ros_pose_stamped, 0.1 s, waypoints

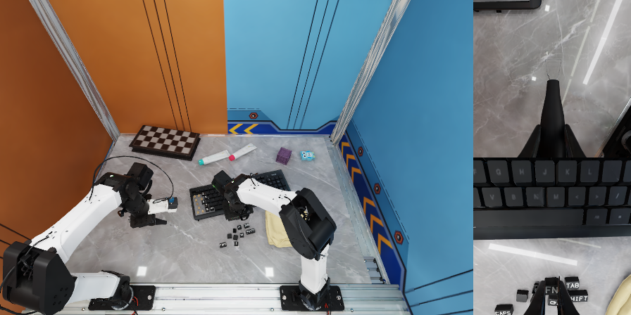R 272 -65 51, 13 -1 -99, 24 -97 4, 14. L 217 233 127, 3 -10 -99, -97 -24 -1, 23. Camera -124 -59 885, 64 0 -77, 0 -100 0
right_pose: {position: {x: 0.2724, y: -0.0651, z: 0.0512}, orientation: {x: 0.990, y: 0.121, z: 0.065, w: 0.014}}
right_gripper: {position: 0.0138}
left_pose: {position: {x: 0.2167, y: 0.2325, z: 0.1266}, orientation: {x: 0.785, y: -0.617, z: 0.044, w: 0.031}}
left_gripper: {position: 0.0233}

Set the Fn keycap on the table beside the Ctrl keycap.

right_pose: {position: {x: 0.2732, y: -0.0722, z: 0.0456}, orientation: {x: 0.988, y: 0.125, z: 0.091, w: -0.016}}
right_gripper: {position: 0.0104}
left_pose: {position: {x: 0.2166, y: 0.2320, z: 0.1267}, orientation: {x: 0.787, y: -0.614, z: 0.040, w: 0.034}}
left_gripper: {position: 0.0000}
